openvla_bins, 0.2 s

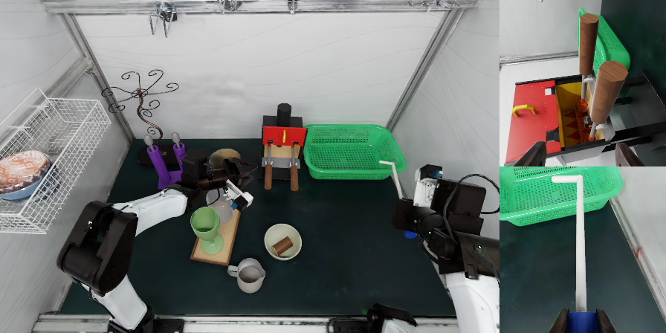R 386 103 607, 21 -11 97, 97 18 -18, 22. L 4 19 762, 90 -16 40, -21 65 73, 55. Camera 792, -1 -65 -76

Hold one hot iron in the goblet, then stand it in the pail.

128 128 128 128 127 128 0 128 133 135 128 126 131 148
